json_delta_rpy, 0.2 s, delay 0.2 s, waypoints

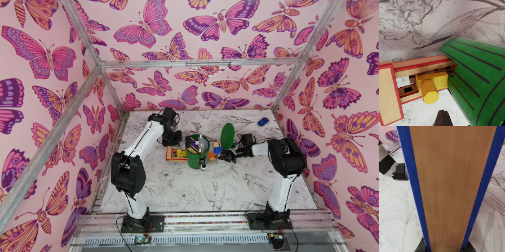R 332 -102 57, -1 98 -19, 100 1 -2, 31. L 348 132 154, 7 -35 -94, -1 -94 35, 0. Camera -105 73 888, 62 0 -78, -2 -100 -1

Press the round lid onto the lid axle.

{"right": {"position": {"x": -2.2, "y": 1.4, "z": -2.9}, "rotation": {"roll": 0.0, "pitch": 1.1, "yaw": -0.1}, "grip": 0.00}, "left": {"position": {"x": -10.1, "y": 1.1, "z": -10.6}, "rotation": {"roll": 0.5, "pitch": 3.7, "yaw": 0.3}}}
